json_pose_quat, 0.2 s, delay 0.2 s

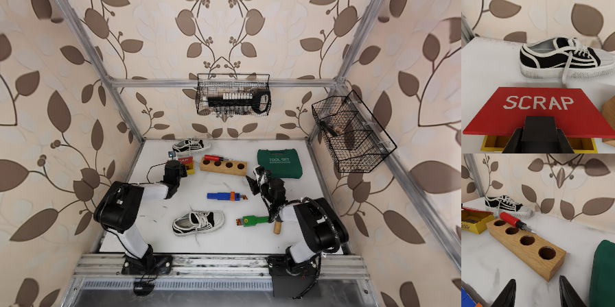R 370 -147 138, 83 52 -20, 53 -85 0, 43. L 458 244 104, 88 16 -45, 18 -98 0, 28. Camera -123 -57 912, 63 1 -77, 1 -100 -1
{"right": {"position": [0.370, -0.147, 0.138], "rotation": [0.175, -0.744, -0.215, -0.608], "gripper": 0.043}, "left": {"position": [0.458, 0.244, 0.104], "rotation": [0.046, -0.847, -0.075, -0.524], "gripper": 0.028}}

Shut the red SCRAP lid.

{"right": {"rotation": [0.175, -0.745, -0.215, -0.607]}, "left": {"position": [0.444, 0.242, 0.058], "rotation": [0.051, -0.844, -0.076, -0.529], "gripper": 0.026}}
